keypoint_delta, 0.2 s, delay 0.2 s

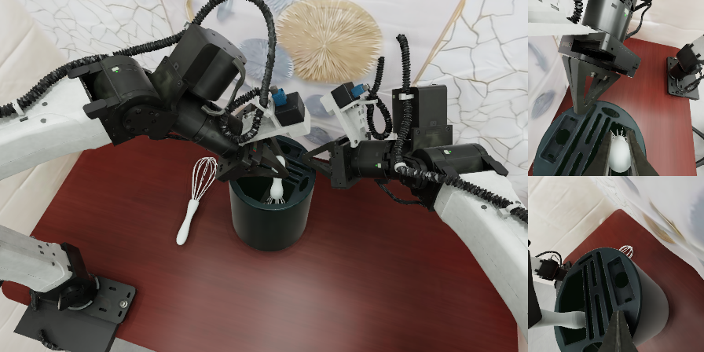R 76 492 305, -78 52 35, 61 50 62, 0. L 25 444 259, 76 64 -12, -8 -9 -99, 14. Camera 717, 0 88 48, 100 0 0

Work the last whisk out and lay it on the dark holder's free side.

R504519497513518500515518497 L463441499525470521523464493
